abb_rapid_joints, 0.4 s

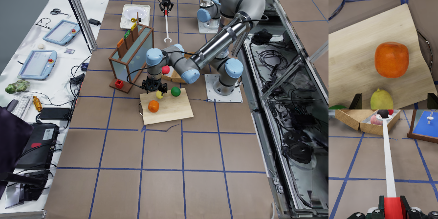R joints 47 -73 116 -86 -53 -153, 432 -372 96, -3 84 -55, 100 4 2, 25. L joints -57 -97 -110 -61 90 -48, 493 535 144, 0 1 -100, 99 -14 0, 86. Camera 457 1128 1017, -2 -49 -87, -100 -2 4
T_ROB_R: MoveAbsJ [47.2,-73.4,116.2,-86.4,-52.8,-152.8], vmax, fine, tool0;
T_ROB_R: g_MoveTo 25.0;
T_ROB_L: MoveAbsJ [-57.1,-97.4,-110.5,-61.3,90.1,-48.1], vmax, fine, tool0;
T_ROB_L: g_MoveTo 86.4;

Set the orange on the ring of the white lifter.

T_ROB_R: g_MoveTo 0.5;
T_ROB_L: MoveAbsJ [-54.0,-100.3,-107.8,-61.1,90.0,-46.2], vmax, fine, tool0;
T_ROB_L: g_MoveTo 86.8;
